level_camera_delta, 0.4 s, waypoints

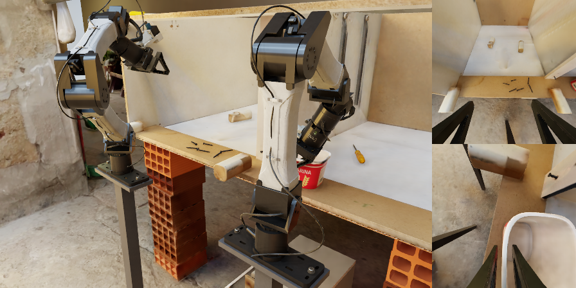R 208 337 812, -31 87 38, 54 -16 83, 25. L -194 124 1099, 58 56 59, 72 -1 -69, 92. Camera 428, 0 33 94, 100 1 0

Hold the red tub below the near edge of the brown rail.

R499502499499501501496
